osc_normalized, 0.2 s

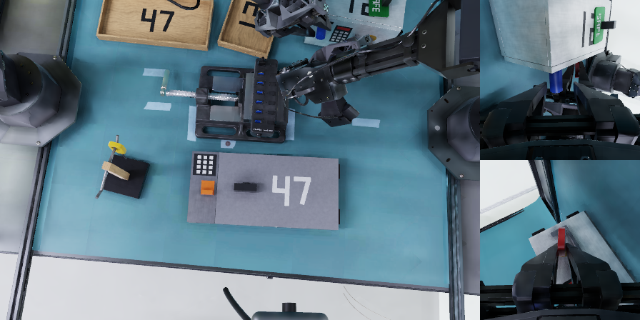R 145 -218 79, 56 -76 -32, 9 45 -89, 7. L 161 -114 116, 3 -78 -63, -9 -63 78, 35. Camera -250 14 790, 20 1 -98, 8 -100 1

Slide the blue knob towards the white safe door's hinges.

[0.000, 0.002, -0.003, -0.054, 0.009, 0.007, 1.00, 0.005, -0.018, -0.010, 0.000, 0.000, 0.000, 0.04]
